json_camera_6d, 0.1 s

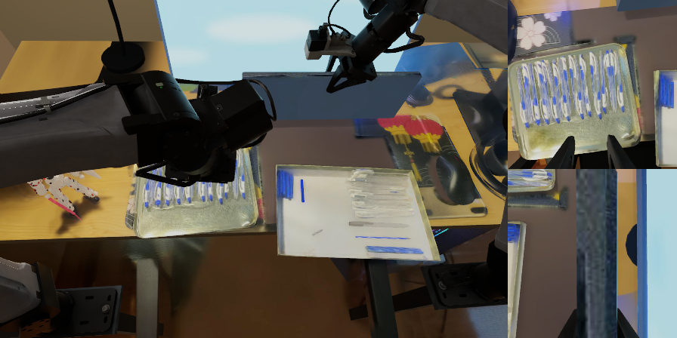R 168 -191 647, -46 42 78, -6 -89 44, 30. L -80 -8 523, -3 9 100, 100 6 2, 33. Camera 595, 4 -51 -86
{"right": {"position": [0.168, -0.191, 0.647], "rotation": [-0.887, -0.158, -0.434, -0.058, -0.894, 0.443], "gripper": 0.030}, "left": {"position": [-0.080, -0.008, 0.523], "rotation": [0.059, -0.994, 0.091, 0.998, 0.061, 0.023], "gripper": 0.033}}

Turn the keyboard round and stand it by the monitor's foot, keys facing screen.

{"right": {"position": [0.118, -0.244, 0.609], "rotation": [-0.794, -0.137, -0.592, -0.060, -0.952, 0.302], "gripper": 0.025}, "left": {"position": [-0.080, -0.008, 0.523], "rotation": [0.057, -0.994, 0.090, 0.998, 0.059, 0.022], "gripper": 0.032}}
